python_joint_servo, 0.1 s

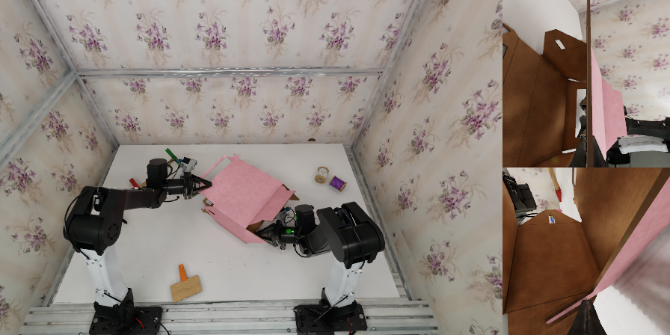R joints 13 104 21 43 -61 54, 255 -95 46, 17 93 -32, -5 -31 -95, 0. L joints -9 113 59 26 67 -51, 409 86 137, 20 -96 -19, -17 -23 96, 3. Camera -141 -57 885, 65 -1 -76, -1 -100 1
right.servo_j([0.226, 1.817, 0.375, 0.747, -1.057, 0.946])
right.gripper.move(0.000)
left.servo_j([-0.151, 1.977, 1.023, 0.452, 1.170, -0.891])
left.gripper.move(0.003)

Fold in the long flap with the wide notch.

right.servo_j([0.263, 1.844, 0.426, 0.852, -1.089, 1.071])
left.servo_j([-0.151, 1.997, 1.006, 0.397, 1.135, -0.870])
left.gripper.move(0.000)
